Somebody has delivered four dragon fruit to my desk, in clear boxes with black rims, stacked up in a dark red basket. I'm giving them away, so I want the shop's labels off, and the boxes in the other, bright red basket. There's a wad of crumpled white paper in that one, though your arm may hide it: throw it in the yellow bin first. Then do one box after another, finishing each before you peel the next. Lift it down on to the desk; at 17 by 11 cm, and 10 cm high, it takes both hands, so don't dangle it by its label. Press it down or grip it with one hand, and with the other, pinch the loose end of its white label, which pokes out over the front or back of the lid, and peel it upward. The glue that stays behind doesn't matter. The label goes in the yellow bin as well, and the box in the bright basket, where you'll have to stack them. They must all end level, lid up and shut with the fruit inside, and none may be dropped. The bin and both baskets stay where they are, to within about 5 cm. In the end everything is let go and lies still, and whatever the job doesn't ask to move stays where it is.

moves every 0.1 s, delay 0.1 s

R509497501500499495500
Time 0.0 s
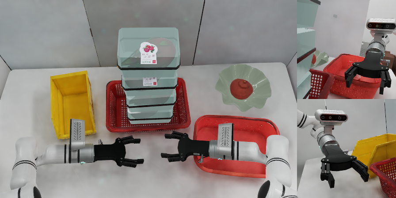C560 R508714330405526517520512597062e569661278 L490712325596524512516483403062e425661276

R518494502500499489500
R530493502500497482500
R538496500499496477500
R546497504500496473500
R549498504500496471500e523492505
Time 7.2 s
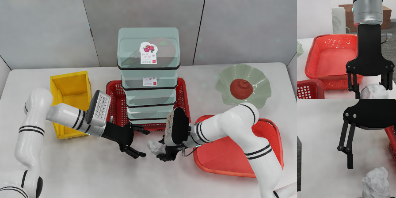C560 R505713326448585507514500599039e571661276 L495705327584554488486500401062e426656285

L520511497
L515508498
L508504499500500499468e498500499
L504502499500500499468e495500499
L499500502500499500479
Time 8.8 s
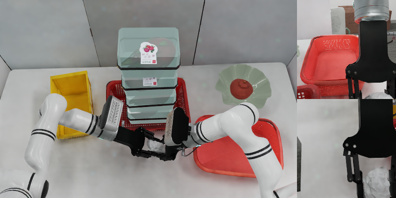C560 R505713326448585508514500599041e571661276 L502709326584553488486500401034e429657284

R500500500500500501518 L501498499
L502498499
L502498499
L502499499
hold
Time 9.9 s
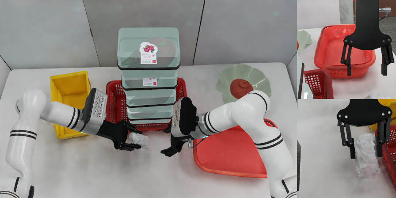C560 R509702330447585509513498599060e575656282 L486702331578563497493504400034e420656281

R513464521504498498490 L433483519506492516490e466482498
R512464521504498498494 L434484520507491517490
R512462523505498499492 L433487523507490519490
R513460524505498499494 L434490524508490519490
R514457526505497498492 L435496529509488521490
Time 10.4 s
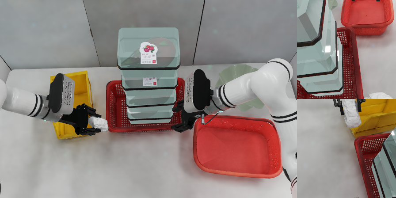C560 R516684341449585514510490599047e580644294 L454694342555582516505516401034e406649281

R514454529506497498494 L437503533509487522490
R514450532506497498494 L447517537509488523490
R514449532506497498500 L455528541509488523490
R513451531506498499500 L473540542508490519490
R512455529505499499500 L484548541507491516490
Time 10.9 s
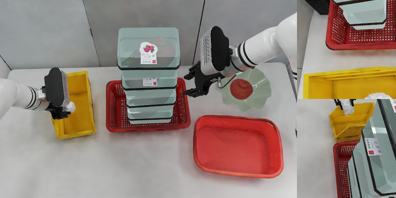C560 R523660356450585519505481598038e581626305 L428702361515591539516537408034e404647281

R510462524503499499500 L496548535505494512490
R507465520503499499500 L501545531505496509490
R505476513 L503532522503497506526
R504483509 L504523513501499504526
R503493504 L503509509502500502519
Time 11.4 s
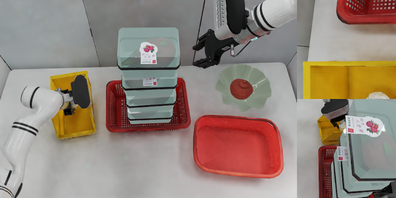C560 R527644366450584522504477597038e580610310 L425723376495588547517547413046e416652285

R501498501 L502503502501500500505
hold
hold
hold
hold
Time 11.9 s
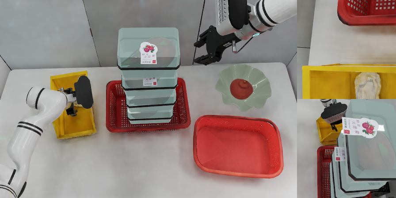C560 R528643367451584522504476597038e579608310 L426725377494588548517548414058e418653286

hold
hold
L502488498500500499500
L505476495499501498500
L509459493499503494500
L512448491498505492500
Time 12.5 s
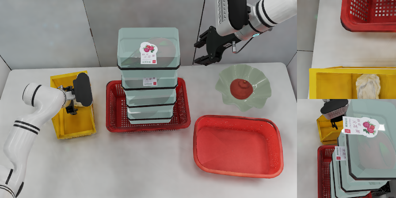C560 R528643366451584522503477597038e579608310 L428718375498588547517547413058e416651286

L517440492498506490492
L521439492497508488492
L525438494497509485488
L526438494497510484492
L529439494496510483490
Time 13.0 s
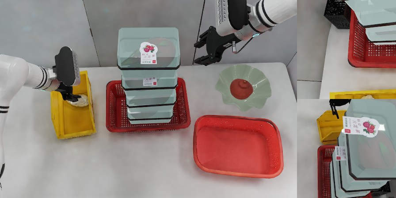C560 R528643366451584522503477597038e579608310 L438691371520589542515539409049e409642291

L530439495496510483494
L532439497497511483494
L533439497497511484500
L531444497497508486500
L528448498498507489500
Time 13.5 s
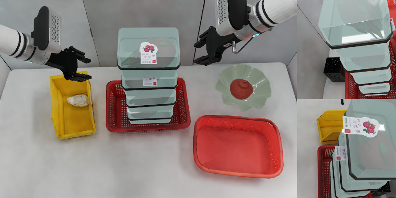C560 R528643366451584522503477597038e579608310 L455658368556579526508527404038e409623302

L520463498498505493500
L514473499499503495500
L506488499
L502496499
hold
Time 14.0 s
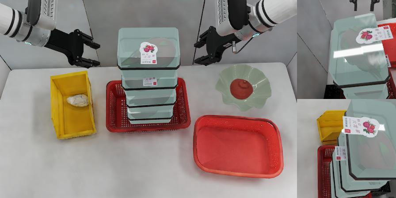C560 R528643366451584522503477597038e579608310 L463644367565573521504524403038e412614307

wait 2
R493510503 L508509502
R487520505 L516518505
R482527506 L522525506
R481529506 L523527507
R483520504 L520520505
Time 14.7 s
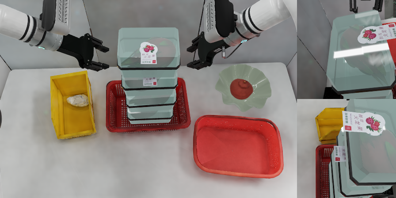C560 R523651369451584522503476597038e577612311 L469651369565573521504524403038e415618307

R486511502 L515512502
R491498501 L509500501
R494492500 L504494500
R494488500 L505490500
R492487499 L508490499
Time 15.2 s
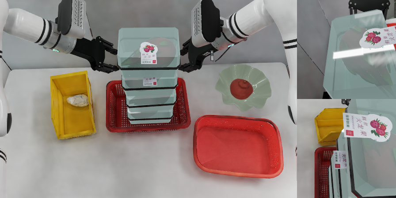C560 R518654369452585522503477597038e574615311 L474653369565573521504523403038e418620308

R492478494 L507480494
R491469488 L505470488
R489473468502498502500 L503474468502502496500
R488482449502498502500 L502484449502503494500
R487490439500496503500 L501494439500504493500
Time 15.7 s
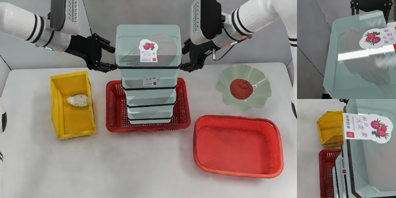C560 R518645360454586523505476597038e575612311 L474644361565573522506524403038e415621306

R487492439500497503500 L501494439500503493500
R487502441501497503500e515511492 L501503441501503493500e473529465
R486511443501497502500e519511490 L501513444501503493500e471532456
R487528459500497503500 L501531460501502493500
R488543475501497503500 L502546476501502493500
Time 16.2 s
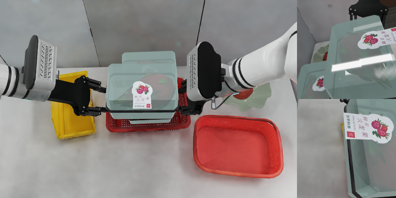C560 R514649332454586523504476597038e582621306 L470648332572567520504524403038e404637290

R489553484499499504500 L503555484499502493500
R489555488499500504500e511546468 L503557488499501494500e510536453
R489555490499500504500e509544463 L504557490499501494500e512529455
R489553491500500504500 L503556490499501494500
R489554490500501504500 L504556490498500494500
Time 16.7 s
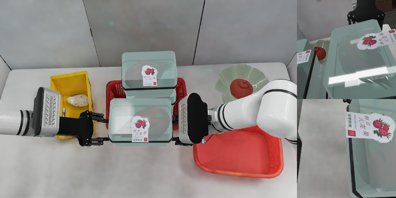C560 R513678325454586522503476597038e586642292 L469677326577561518503526403038e407656268

R490554489500500504500 L505557489498500494500
R491553489500500504500 L506556488499501495500
R492553489499501503500 L507556488499501495500
R493554489499501503500 L508556488499501495500
R494554488500501504500e493516455 L509556487499500496500
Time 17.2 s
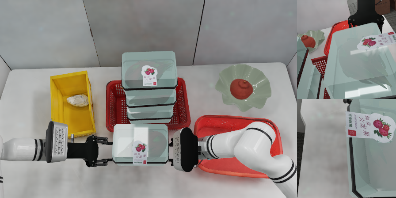C560 R512708320454586523502476597038e586658269 L468708321581557517503525403038e415663257

R494547489500501504500e492512463 L510548488499500496500
R494540490499501503500 L509541489499501496500e500500504
R492526495 L508527495e496498507
R490515498500500503500 L505516499
R492509501501500503500 L503510501
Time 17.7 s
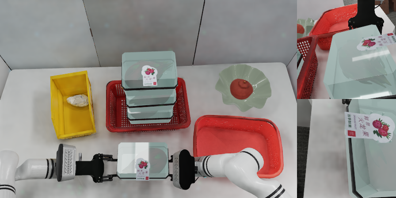C560 R513731316454586522503477597038e583662255 L469730316582554517504524403038e417664257

R494509500500500503500 L503510500
R500505502 L496506501
R507503501e511494501 L490504500
R512498501e514493500 L485499500
R516496500 L484496499
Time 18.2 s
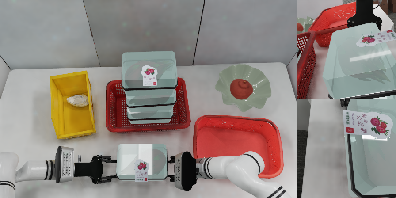C560 R514734316451584522504476597038e585661254 L467734316583553516503524403038e416662261

R512485499 L488492497504502500500
R512479499499500501500 L493491494509504500500
R511471500498501502500 L496488491516507500500
R513467500498501502500 L498485489521509499500
R509468500498500503500 L501484488523510498494
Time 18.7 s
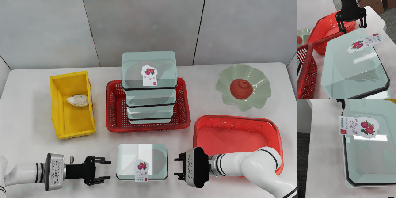C560 R519723315449583521505478597038e591658254 L463729314585549518496542409038e413662259

R506472501497500503500 L502485489524511499494
R500477502497501503500 L504485489525511499494
R496480502498501503500e500499509 L505486489525511498500
R491485502497500503500 L507487489524511498500
R485488503497500503500 L508486491525512499500
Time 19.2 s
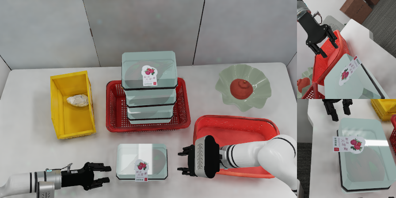C560 R520711316445581518507483598038e595654258 L465721308591537520481578441031e413662255

R479492505497501504500 L510486491525512498500
R475496505498501504500 L511486490525511498500
R471500505498501503500 L512486491522510499500
R468503506498500503500 L513487491519509499500
R472504506 L511490493514507499500
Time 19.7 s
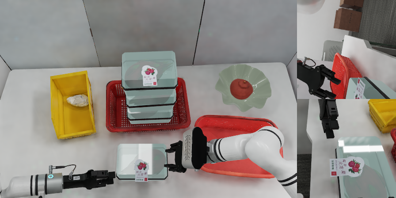C560 R508709318441579515510488599038e590657264 L470714304595526515477596485030e413662256

R478503504499500502500 L509493494509505499500
R488501502 L505497497504503499500
R495500502e494503499 L503499498
Re496503498
hold
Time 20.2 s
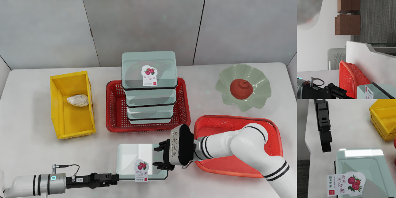C560 R501710319439578514509490599038e584659268 L472712302597523512478597497030e414663256

hold
R502500501
hold
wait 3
R500503500 L509502501
R500506499 L519504501
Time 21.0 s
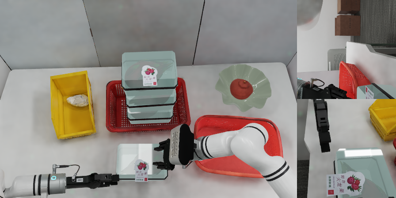C560 R501711319439578514510490599038e584659267 L473712302597523512478597497030e415663256

R500508499 L528507502
R500509499 L531508503
R500508500 L530508504
R500506499 L527508504
R500504499 L522507503
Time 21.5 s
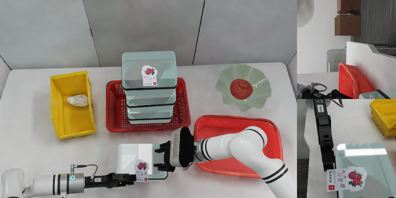C560 R502714319439578514510490599038e584660266 L486715303597523512478597497030e422665254

R501504500 L518505503e503501498
R501504499 L509502502501500500470e497499497
R501504499 L500500503501499500470
R502503499 L498500501500499501482
R502504499
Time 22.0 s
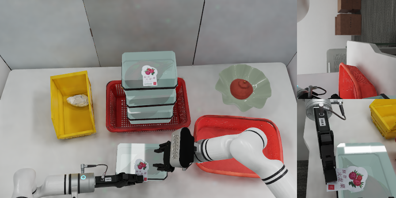C560 R501714319438577514510490599038e584660265 L492716303597522512478598497002e423666254

R502504499 L499502500
R503503499 L499502500e492498499
R503503499 L499498500496500501500e490497498
R503503499 L498495500492500501500
R502503499 L499493500491500500500
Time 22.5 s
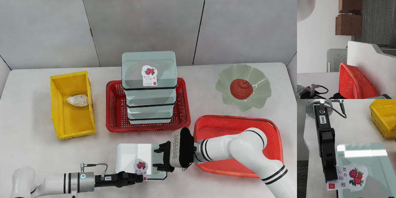C560 R501714319438577514510490599038e584660265 L492715303597523511478597493000e421665252

R502503499 L499492501491500500500
R503503499 L499489501490500500500
R503503499 L499487501489500500500
R502499499 L498476501489501500500e484494497
R501495500 L498466501490501500500e481492495
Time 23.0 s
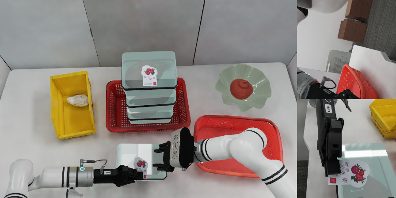C560 R501714319438577514510490599038e584660265 L493708304597524506478594473000e419665252

R500490500 L496470503496500500500
R497486502 L497481501
R496489502 L499492500
R497494501 L499498500
R497497500
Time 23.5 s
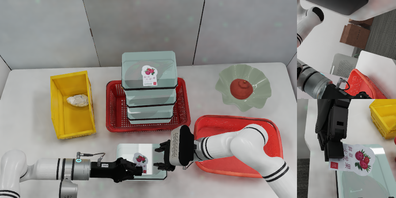C560 R502712319439578514510490599037e584660267 L492697304597524504478592468000e414663250

R497497501
R497497501
R497497500
R498497500
R498498501
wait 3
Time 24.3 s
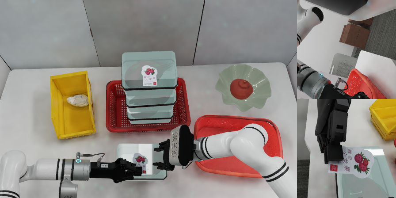C560 R501711319439578514510490599037e584660267 L492697304597525504478592468000e414663250

hold
R504496500 L489500507498496502500
R508493499501500499500 L478500513497492504500
R515490498502500497495 L462502521494485508500
R519489498502500496495 L453503526492481511500
R520491498502499496492 L448505529491477513500
R519494497502499495495 L449505529491475514500
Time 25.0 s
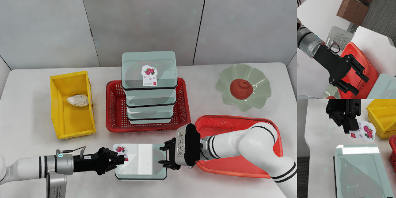C560 R506706319441579516510487599032e587658267 L476698315590538523476585453000e409660244

R518498498502499495493 L451506529491475514500
R516501499503499495495 L454507529490475514500
R515505498503499496494 L459509529491476514500
R513507497502499496500 L463509529492476515500
R512510498502500496495 L467512531491477514500
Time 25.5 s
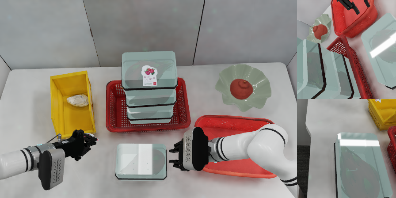C560 R514706317446582518507483598023e591656265 L453701331559564549485569429000e405656239

R510512498503500495500 L471513534492478514500
R510516497503499495500 L475519540491478514500
R508518498502499496500 L480523546491478514500
R507521498502500497500 L483529550492480513500
R505522498502500497500 L488533551493482511500
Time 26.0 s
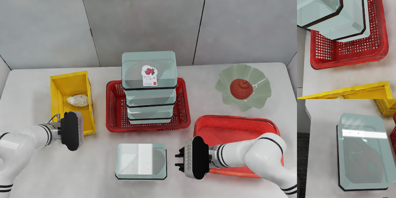C560 R518713317453585521505478597019e591656261 L438712351517583554504554416000e411660257

R504520497 L490534545494486508500
R503517498501500498500 L494531540496490506500e513488546
R503513498e494505491 L493523528497493504520e502486533
R501509498 L493514520499497504520
R501505499 L496506510500498502516
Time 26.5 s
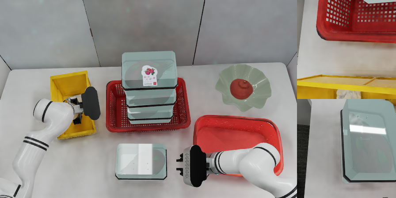C560 R520721316455587523503476597019e590658256 L433727369496588548517548414004e420658279

L502503502e498497504
L503501500e496497502
hold
hold
L502501499
